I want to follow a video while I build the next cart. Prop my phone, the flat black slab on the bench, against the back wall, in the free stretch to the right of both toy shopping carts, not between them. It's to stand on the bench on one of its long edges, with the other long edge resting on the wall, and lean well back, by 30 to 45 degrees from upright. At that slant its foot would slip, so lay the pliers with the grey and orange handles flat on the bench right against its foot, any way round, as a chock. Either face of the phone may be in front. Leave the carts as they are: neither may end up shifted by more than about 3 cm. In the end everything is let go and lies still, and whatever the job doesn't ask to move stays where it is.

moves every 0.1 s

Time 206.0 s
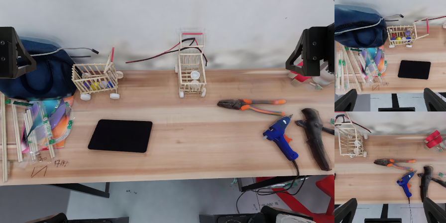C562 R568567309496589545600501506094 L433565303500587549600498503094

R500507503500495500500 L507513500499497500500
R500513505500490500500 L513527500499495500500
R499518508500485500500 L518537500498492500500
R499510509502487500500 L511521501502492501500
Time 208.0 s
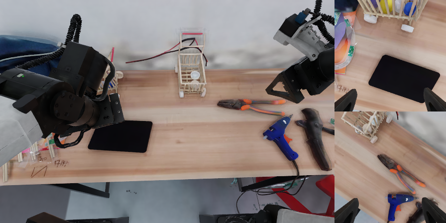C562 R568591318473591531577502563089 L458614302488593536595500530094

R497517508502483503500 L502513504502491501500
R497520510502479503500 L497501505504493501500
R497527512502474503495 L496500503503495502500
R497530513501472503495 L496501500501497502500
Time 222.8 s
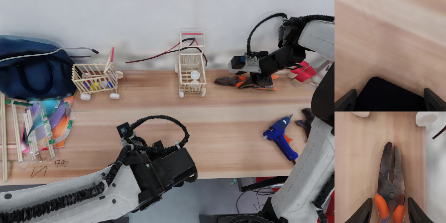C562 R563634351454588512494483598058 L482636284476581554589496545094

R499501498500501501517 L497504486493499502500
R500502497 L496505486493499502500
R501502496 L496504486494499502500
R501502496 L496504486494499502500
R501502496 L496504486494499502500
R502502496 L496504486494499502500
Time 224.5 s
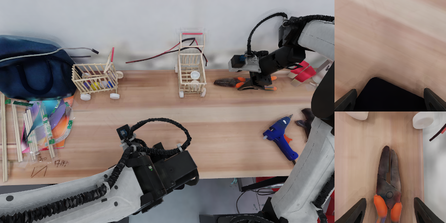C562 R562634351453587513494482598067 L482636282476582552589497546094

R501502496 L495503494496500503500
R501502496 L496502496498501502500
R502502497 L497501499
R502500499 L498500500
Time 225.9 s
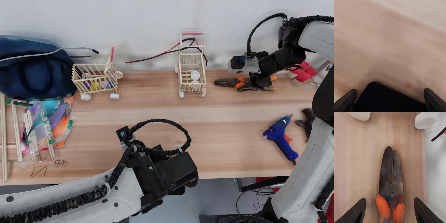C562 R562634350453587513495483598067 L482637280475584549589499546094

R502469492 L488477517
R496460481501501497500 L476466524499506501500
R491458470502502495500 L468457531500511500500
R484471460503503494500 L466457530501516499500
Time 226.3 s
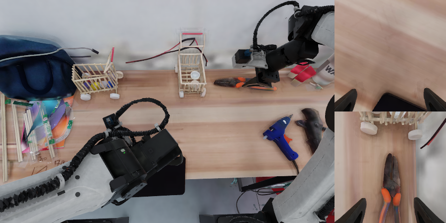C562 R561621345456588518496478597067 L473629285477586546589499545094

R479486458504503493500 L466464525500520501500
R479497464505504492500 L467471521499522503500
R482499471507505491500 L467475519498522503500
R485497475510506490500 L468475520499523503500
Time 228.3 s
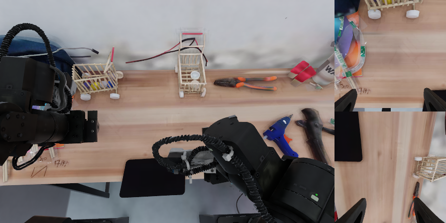C562 R524612285480580556489441580067 L447612294499592539600499504094

R493502477514516494500 L497485517509500502500
R494502478516517494500 L496485517509500502500
R502501491513517495500 L496485518510500502500
R500499492515516496495 L496485518510500502500
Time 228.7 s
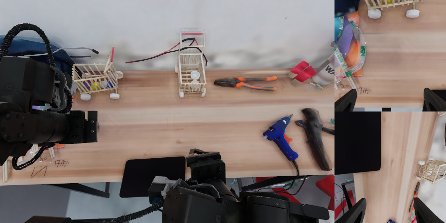C562 R519615275487576563489435576067 L447612294499592538600499504094

R494493490517515499495 L496485518510500502500
R482492480519510500500 L496485518510500502500
R487489490516510501500 L496485518510500502500
R487488490518510503500 L496485518509500501500
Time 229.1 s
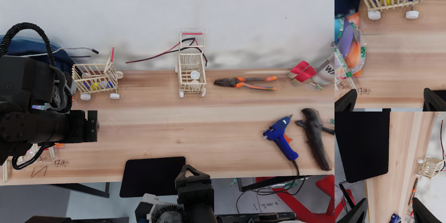C562 R514617267493570571491429569063 L447611295499592540600499504094

R484486487519509503500 L497487516509500501500
R476490478520506500500 L498490512507500501500
R475495478520505500500 L497493508505499501500
R475498480521505501500 L497494507504499500500
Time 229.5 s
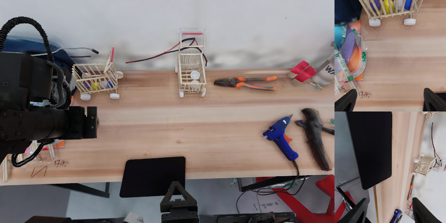C562 R506618258496561579494421561063 L447610297499591542600500503094

R482497488519504501500 L497494507504499500500
R484502495517502500500 L498494507504499500500
R487504501515500500500 L497494507504499501500
R486506502514498498500 L497494507504499501500
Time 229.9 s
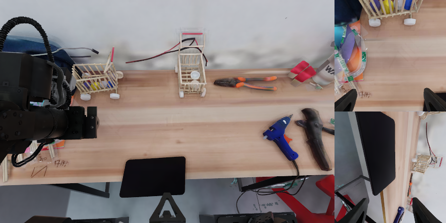C562 R502623254499553585498415553063 L447610297499591542600500503094

R488502502512497498500 L497494507504499500500
R486502502510496499500 L497494507504499500500
R486503502510496499500 L498494507504499500500
R485506502510496499500 L497494507504499501500
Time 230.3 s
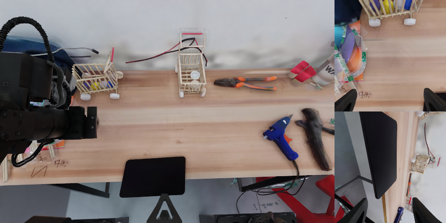C562 R501625254500550587498413550063 L447610297499591542600500502094

R486506501509496499500 L497494507504499501500
R486505501508495500500 L497494507504499501500
R486504501508495500500 L497494507504499500500
R486505501508495499500 L497494507504499500500
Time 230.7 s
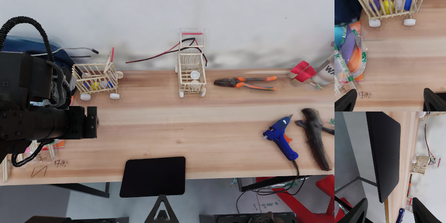C562 R499628254500549587498413549063 L447610297499590543600500502094

R486505502508495499500 L498495506504499500500
R487502502508495499500 L498495506504499500500
R489499502508495499500 L498495505504499500500
R490498502508496498500 L498495505503499500500
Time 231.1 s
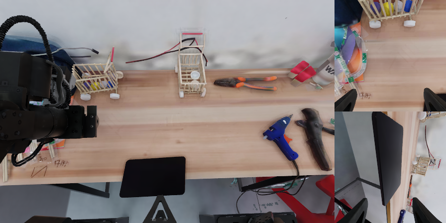C562 R498629254499548588498412548063 L447610297499590543600500502094

R491497502507496498500 L498496505503499500500
R491497502507496498500 L498496505503499500500
R492497503507496498500 L498496504503499500500
R492497503507496498500 L498496504503499500500
R493497503507496498500 L498496505503499500500
R493497503507496498500 L498496504503499500500
R493497503507496498500 L498496504503499500500
R493497503507496498500 L498496504503499500500
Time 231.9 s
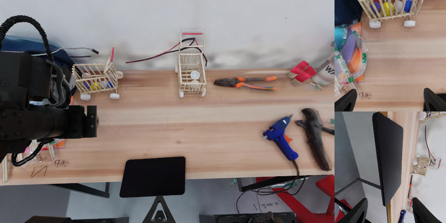C562 R498629254499548588498412548063 L447610297499590543600500502094

R493497503507496498500 L498496504503499500500
R493497502506496498500 L498496504503499500500
R495497501505497498500 L498496504503499500500
R498496501503498498500 L498497503
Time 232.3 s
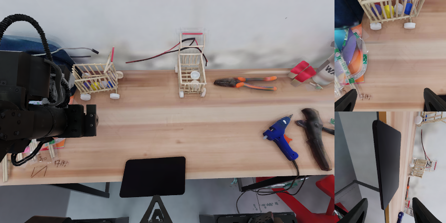C562 R496629254497544590497410544063 L446609298499589545600500503094

R499497501503499498500 L499498502
R500498501502499498500
R501498501502499498500
R502498501502499497500
R502498501502499497500
R502498501502499497500
R502498501502499497500
R502498501502499497500
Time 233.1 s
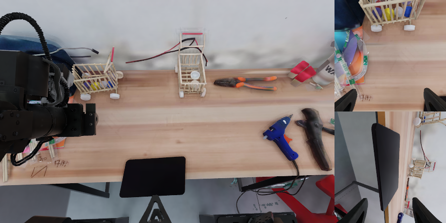C562 R496629254496543590497410543063 L446608299499589546600500503094

R502498501
R502498501
R502498500
R502499500
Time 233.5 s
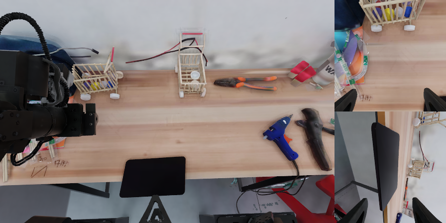C562 R496629254496543590496410542063 L446608299499589546600500503094

hold
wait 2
R499504509
R497510517
R496515524
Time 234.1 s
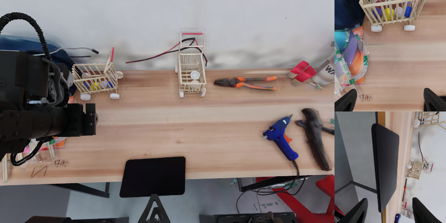C562 R495629256496542591494409541063 L446608299499589546600500503094

R495520529
R493521529
R490521526498499503500
R490516518499499503500
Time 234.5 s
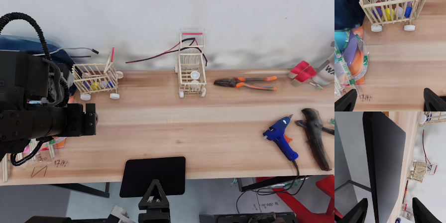C562 R495634264499542591492409542063 L446608299499589546600500503094

R491505512499499504493
R492496508499499504493
R495491506499500504484
R497486505499500504487
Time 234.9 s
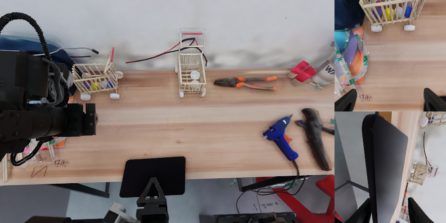C562 R494635266498542591491410542047 L446608299499589546600500503094

R497482503499500505479
R497480503499500505485
R499483504500501503478
R500485505500501502485
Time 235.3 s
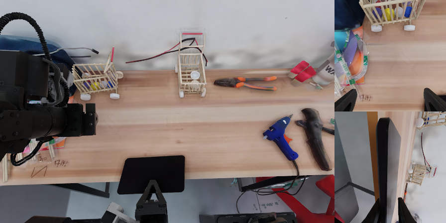C562 R494632266497543590493410542019 L446608299499589546600500503094

R499488507500501502485
R498490508500501503492
R497490507500501503488
R499495505498501502490
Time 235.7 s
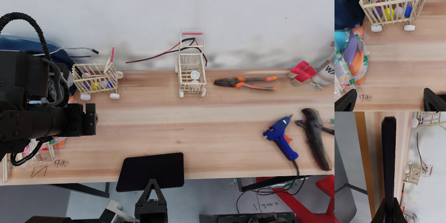C562 R493630267496540592494408539008 L446608299499589546600500503094

R500498503496501501492
R500499502496501501492
R500499502496501502492
R500500502496501501493
R500500502496501501493
R500500502496501502493
R500500502496501502493
R500500502496501502493
R500500502496501501493
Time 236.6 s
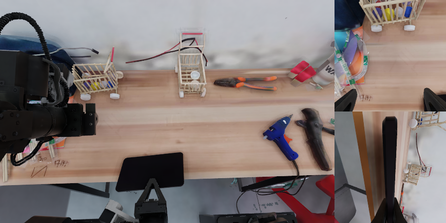C562 R493629267496539592493408539008 L446608299499589546600500503094

R500500502496501501493
R500501501496501502493
R500502501496502503493
R500502501496502503493
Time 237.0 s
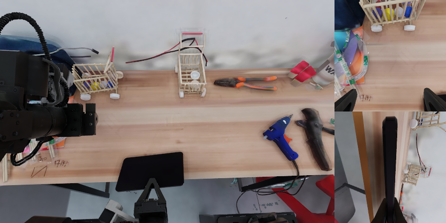C562 R493629267496540592492408539008 L446608299499589546600500503094

R500502501496502503493
R500502501496502503493
R500502501496502503493
R504486505490502503493
R508470509483503502493
R521462516481502501493
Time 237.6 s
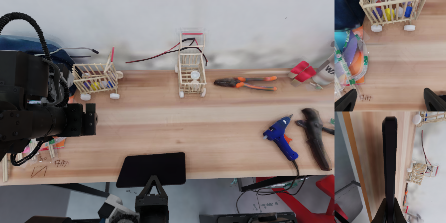C562 R494626268498548588496413548008 L446608299499589546600500503094

R530462521483499499493
R541476522488497494493
R542487521490496491493
R539492519492496492493
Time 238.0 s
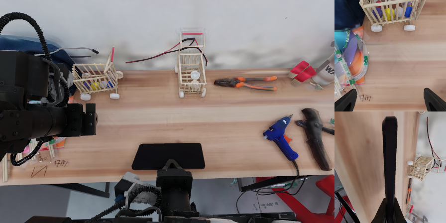C562 R506615277498564577500423564008 L446608299499589546600500503094

R526494513495496494493
R524492514495496496493
R526491516495496497493
R533489521494497498493
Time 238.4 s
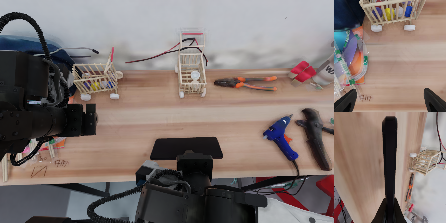C562 R517613282501570571497429570008 L446608299499589546600500503094

R522490515496497499493
R520490514495495499493
R522492516494495499493
R529489521493496500493
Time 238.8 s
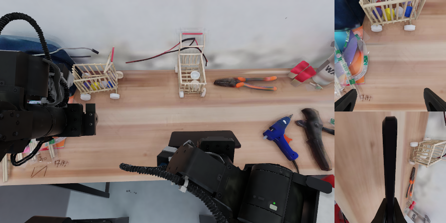C562 R528611287502576565498435576008 L446609299499589546600500503094

R519490515496495500493
R515491514495493500493
R515489517494492501493
R523483524494495503493
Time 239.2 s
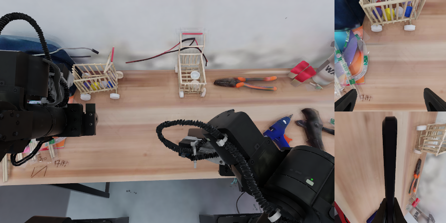C562 R539611291507582556498444583008 L446609299499589546600500503094

R511480520498493504493
R505476524499491505493
R506477529499490505493
R516477536498493505493
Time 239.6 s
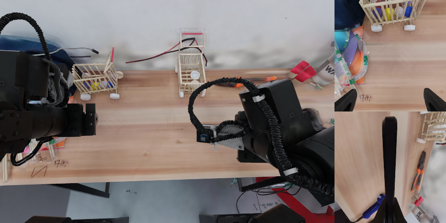C562 R548609296506587549499451587008 L446609299499589546600500503094

R517478540498493504493
R514480542498491504493
R512481544498491504493
R512482546499492504493
